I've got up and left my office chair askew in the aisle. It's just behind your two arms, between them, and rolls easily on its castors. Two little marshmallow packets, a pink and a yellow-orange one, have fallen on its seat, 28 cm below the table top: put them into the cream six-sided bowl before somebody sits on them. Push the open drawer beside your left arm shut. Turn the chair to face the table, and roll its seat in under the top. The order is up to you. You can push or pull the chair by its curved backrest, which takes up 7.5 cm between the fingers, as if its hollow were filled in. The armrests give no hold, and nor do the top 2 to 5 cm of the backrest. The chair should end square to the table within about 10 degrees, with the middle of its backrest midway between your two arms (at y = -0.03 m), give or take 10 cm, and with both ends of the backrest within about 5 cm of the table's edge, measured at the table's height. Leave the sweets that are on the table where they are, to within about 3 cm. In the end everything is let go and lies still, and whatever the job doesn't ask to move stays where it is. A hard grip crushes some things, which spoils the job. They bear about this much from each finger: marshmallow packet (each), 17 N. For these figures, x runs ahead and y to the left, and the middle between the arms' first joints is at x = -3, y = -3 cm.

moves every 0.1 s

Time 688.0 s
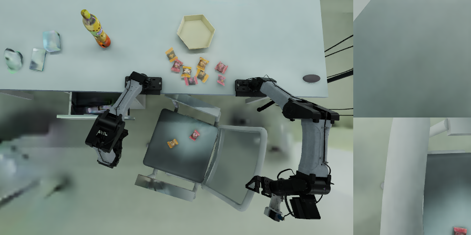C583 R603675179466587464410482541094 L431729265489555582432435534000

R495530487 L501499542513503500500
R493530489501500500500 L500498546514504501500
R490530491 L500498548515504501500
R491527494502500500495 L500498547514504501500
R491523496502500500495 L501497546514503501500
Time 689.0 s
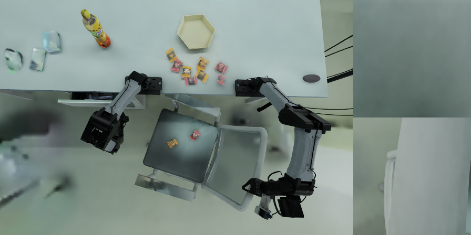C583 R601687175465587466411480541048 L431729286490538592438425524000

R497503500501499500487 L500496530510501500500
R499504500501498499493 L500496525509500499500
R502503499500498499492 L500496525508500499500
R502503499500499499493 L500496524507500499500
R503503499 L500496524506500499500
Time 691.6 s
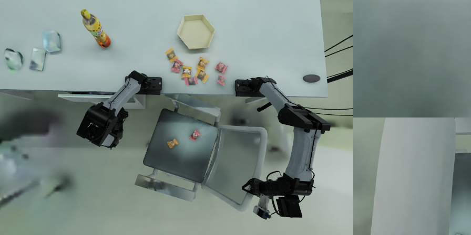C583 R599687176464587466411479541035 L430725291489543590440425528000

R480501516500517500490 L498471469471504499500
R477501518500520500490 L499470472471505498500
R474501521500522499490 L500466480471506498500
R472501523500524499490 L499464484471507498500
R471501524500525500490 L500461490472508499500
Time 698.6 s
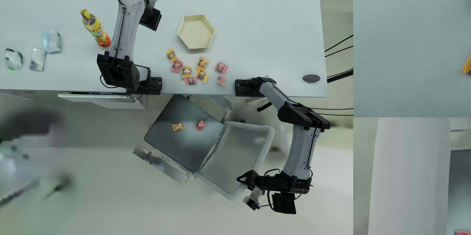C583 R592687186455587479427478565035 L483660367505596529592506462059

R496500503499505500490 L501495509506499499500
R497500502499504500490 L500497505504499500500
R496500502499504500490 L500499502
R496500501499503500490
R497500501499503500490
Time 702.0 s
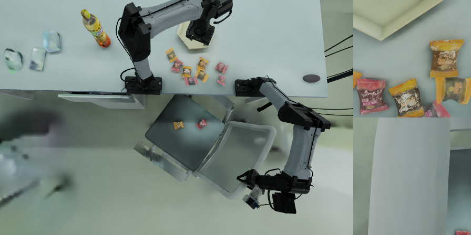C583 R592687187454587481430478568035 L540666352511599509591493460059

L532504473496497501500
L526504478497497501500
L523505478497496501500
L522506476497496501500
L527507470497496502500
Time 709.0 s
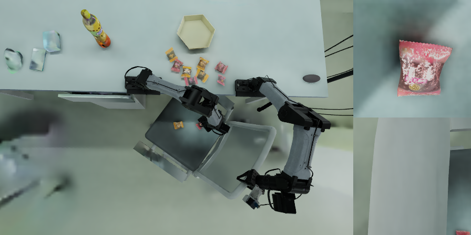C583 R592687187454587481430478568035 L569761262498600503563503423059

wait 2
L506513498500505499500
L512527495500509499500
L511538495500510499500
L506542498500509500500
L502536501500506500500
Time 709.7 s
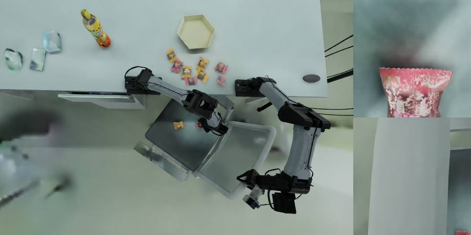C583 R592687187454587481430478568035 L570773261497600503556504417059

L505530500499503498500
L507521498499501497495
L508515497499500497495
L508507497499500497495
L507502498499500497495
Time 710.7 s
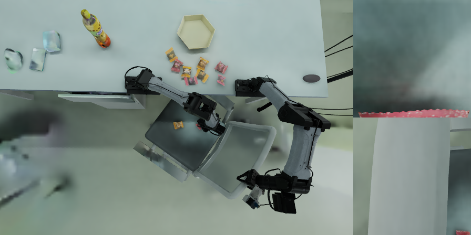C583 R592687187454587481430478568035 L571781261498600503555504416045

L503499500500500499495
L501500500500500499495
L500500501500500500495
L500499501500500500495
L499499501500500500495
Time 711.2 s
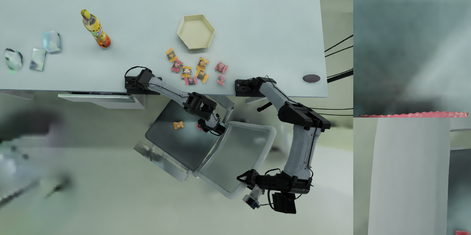C583 R592687187454587481430478568035 L572782260499600502555502416036

L499500501501500500495
L499499501500500500495
L501498500500500500495
hold
L501498499
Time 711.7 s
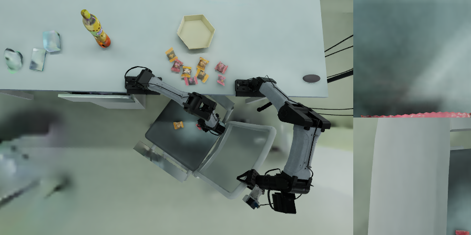C583 R592687187454587481430478568035 L571782261499600502554503416030

L501498500
L501498500
L501498500
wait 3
L501488499
L501478499
L501459499
L505441497
L509430495
L510428495499500497500
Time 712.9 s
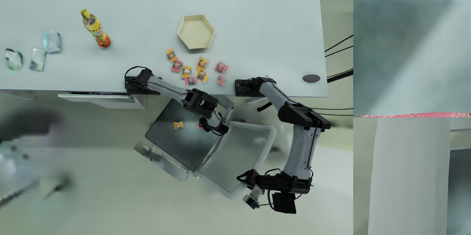C583 R592687187454587481430478568035 L571766261498600503554503416030

L505452498
L499477501
L494496504
L492503505502500503500
L495502504
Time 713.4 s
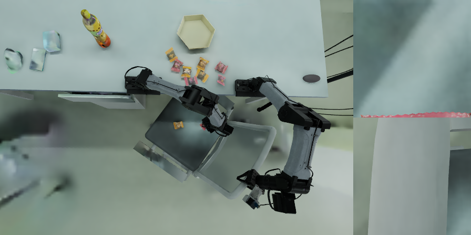C583 R592687187454587481430478568035 L572756260499600502554502416030

L497502502
L498501502
L499501501
hold
hold
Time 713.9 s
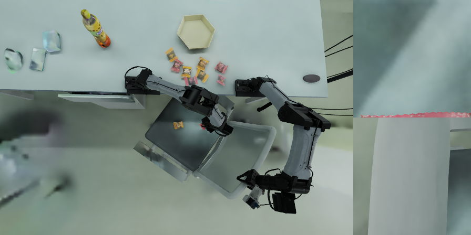C583 R592687187454587481430478568035 L572756260498600503554503416030

hold
L500489502500498500500
L500478504500497500500
L500455506500494500500
L505432506499492498500
L510416508498489496500
L509413512498488497500
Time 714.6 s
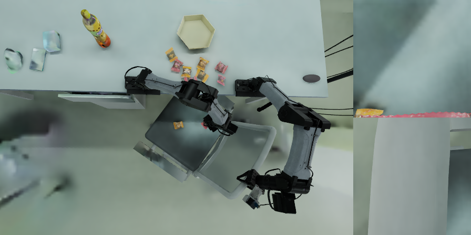C583 R592687187454587481430478568035 L572738262499600502558502419030

L502420520500486499500
L495428525501486502500
L491431529501485503500
L491429531501485502500
L493427535500484501500
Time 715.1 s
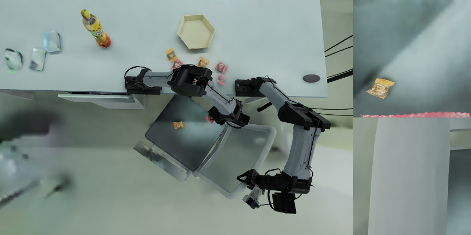C583 R592687187454587481430478568035 L570712272498600503570504428030

L494427538500483499500
L493434546500482499500
L490441552500480500500
L490457552500481500500
L490470549500483500500
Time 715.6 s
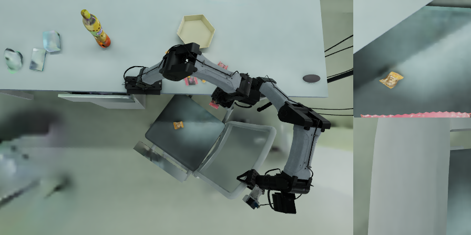C583 R592687187454587481430478568035 L568690291498600502584503446030

L489479545500485500500
L490488530500489500500
L492491531500490500500
L493493534499489499500
L493494541499487498500
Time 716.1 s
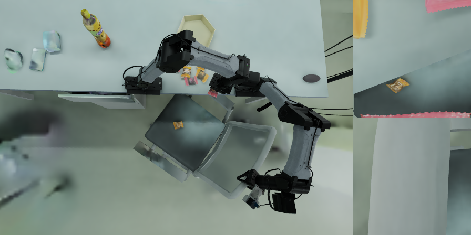C583 R592687187454587481430478568035 L564688306495600502591506459030

L495493533499490498500
L498493531499491496500
L499494532499491496500
L496495538500490496500
L499494532500491496500
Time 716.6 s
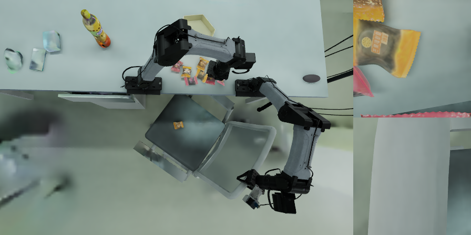C583 R592687187454587481430478568035 L561688321493600502596507473030

L500494532500492496500
L500495534500492495500
L498496540500490496500
L499495533500492496500
L500495533500492496500
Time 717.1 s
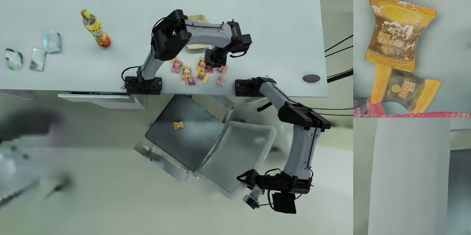C583 R592687187454587481430478568035 L558688336493600501599507486029

L500495534500492496500
L499496541501491496500
L501496534501492496500
L503496534501492496500
L505497537501492496500
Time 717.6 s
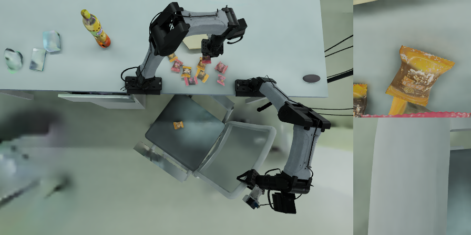C583 R592687187454587481430478568035 L555688349494600500600506497029

L504499543501491496500
L502502536500492497500
L501504535500493498500
L503504537500493498500
L504505543500492498500
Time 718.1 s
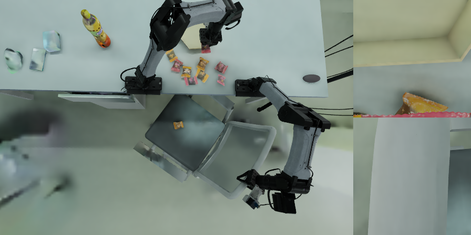C583 R592687187454587481430478568035 L553688364496600501600504509029

L502504535500493498500
L501507534500494499500
L501509535500495499500
L503511540500494499500
L501510534499495499500
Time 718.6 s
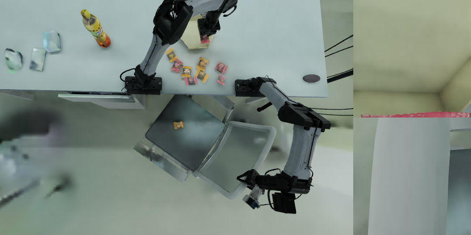C583 R592687187454587481430478568035 L552691379497600500598503519029

L501510529499497499500
L503510523
L505510521500499499500
L504511519
L504509517
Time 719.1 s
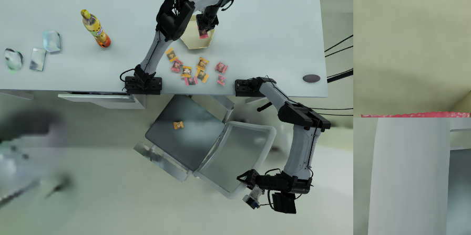C583 R592687187454587481430478568035 L551695386496600500598504521029

L504507515
L504506515
L503506514
L503507514500498499500
L503507513
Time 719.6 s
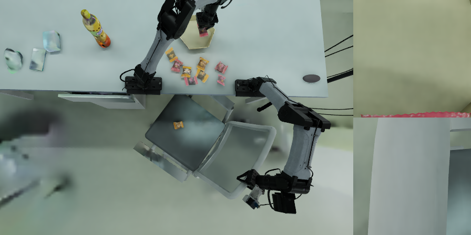C583 R592687187454587481430478568035 L552697390497600500598503521029

L503506511
L503505508
L502503506
L502503505
L502503505
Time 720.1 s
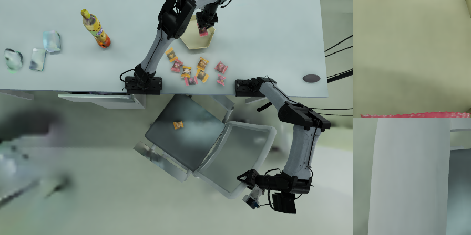C583 R592687187454587481430478568035 L552697391497600500598503522029

L502503505
L502503504
L501502502
hold
hold
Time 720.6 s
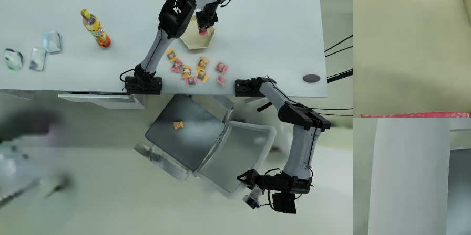C583 R592687187454587481430478568035 L552698392497600500597503523029

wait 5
L501511501
R500501500500500500490 L501522501
L500529500
L499533498
L500527499
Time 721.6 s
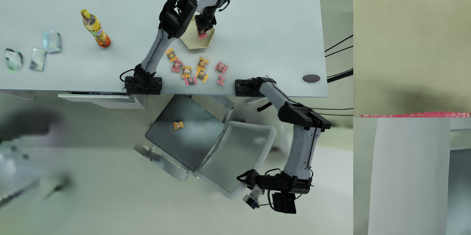C583 R592687187454587481430478568035 L552705392497600500597503523029

L500521500
L500513500500500500523
L499509499500500500523
L498507498499500500512
L497507497
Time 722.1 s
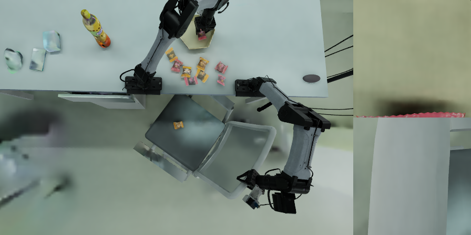C583 R592687187454587481430478568035 L553708393498600501597501523052

L497506497
L497506497
L497492497
L498479497
L498465493
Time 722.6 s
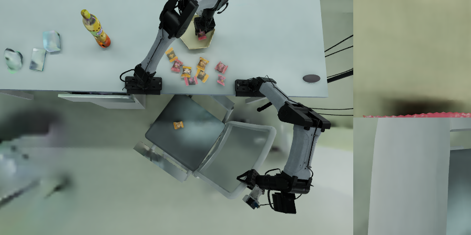C583 R592687187454587481430478568035 L552707392497600499597503523052

L500452490500501500500
L500445485
L499450486
L500455474502503499500
L501463463502505498500
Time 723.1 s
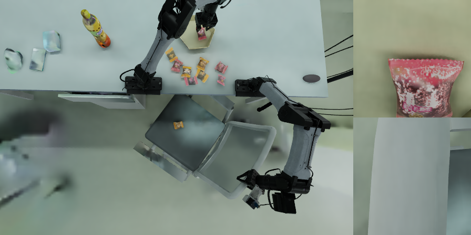C583 R592687187454587481430478568035 L551697389496600498598504521052

L500469452502506499500
L500474460502504499500
L499478464503505498508
L497481464503507497508
L495482458503509497505
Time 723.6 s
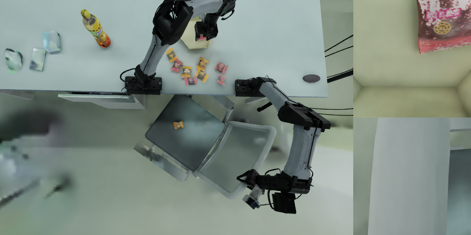C583 R592687187454587481430478568035 L549693372493600497599507511059

L500481466503509496500
L502481467504511495500
L499484465503512495500
L495486458503514496500
L499485465503513496500
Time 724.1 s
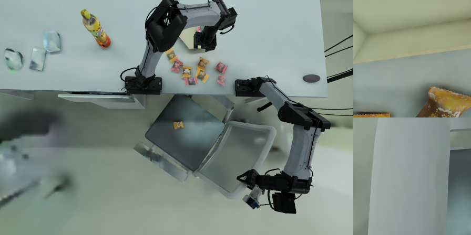C583 R592687187454587481430478568035 L547691356493600498600506495059

L499484467503513495500
L498486465503514496500
L494487458502516496500
L497487466502513496500
L497487467502513496500
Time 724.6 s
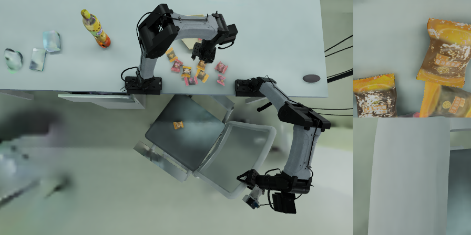C583 R592687187454587481430478568035 L546689341494600499597505477059

L496488465502514496500
L493489457501516497500
L495488465501513496500
L495488466501512496500
L494489464501513496500
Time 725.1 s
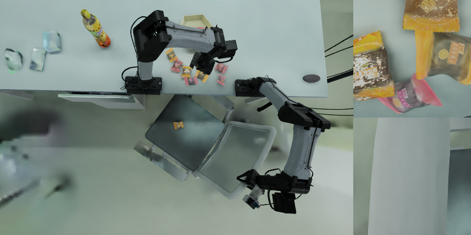C583 R592687187454587481430478568035 L544689327495600500592505460059

L492489457501515497500
L494489466501512496500
L494489467501511497500
L492490465501512497500
L490490458501514497500
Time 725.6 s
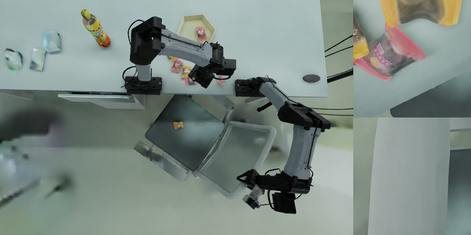C583 R592687187454587481430478568035 L542688311496600501581504442059

L491491467501510498500
L491493469500509497500
L490496468500510498500
L488498460500513498500
L492496468500510497500
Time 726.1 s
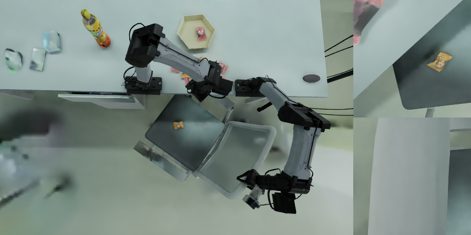C583 R592687187454587481430478568035 L538688296496600502568505427059

L493502470500509497500
L491508470500510497500
L489514464500512497500
L492511470500510497500
L495517474499508497500
